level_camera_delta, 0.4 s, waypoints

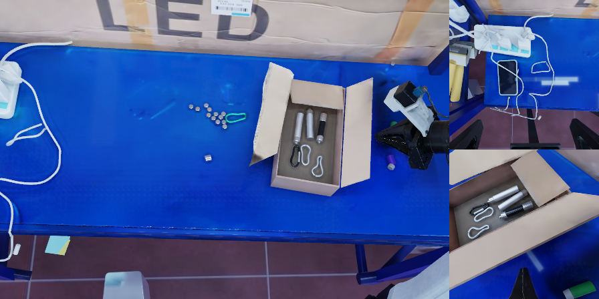R 359 777 350, -65 71 28, 54 16 83, 0. L -361 558 264, -2 90 44, 100 0 3, 95. Camera 853, 7 92 38, 100 -8 0

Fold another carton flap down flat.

R454479516501503495500 L500500500
